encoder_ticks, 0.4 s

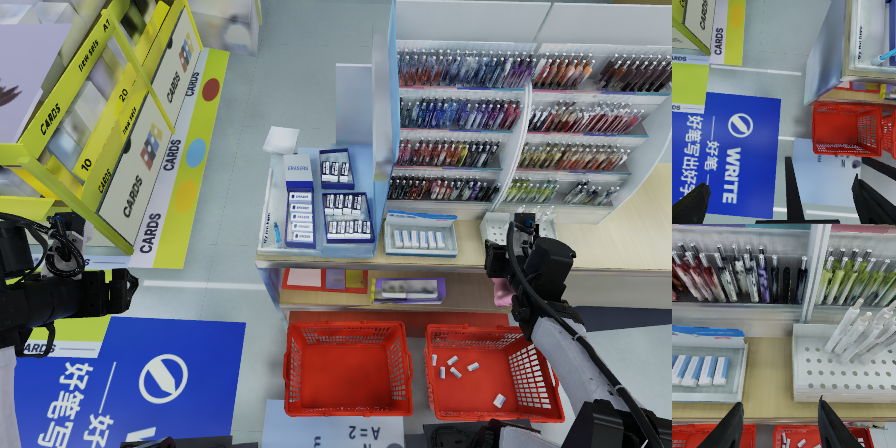R joints -15 80 41 6 -7 -7, 397 -395 137, 84 -9 -54, -9 -100 3, 48. L joints 13 77 99 -84 7 12, 273 356 307, 49 -1 -87, 0 -100 1, 92. Camera 47 -8 871, 49 -3 -87, -5 -100 0
1876,2959,2514,2115,1967,1970,48,2199,2920,3172,1091,2132,2183,92

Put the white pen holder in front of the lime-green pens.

1854,2874,2482,2061,1937,1968,60,2199,2920,3172,1091,2132,2183,92
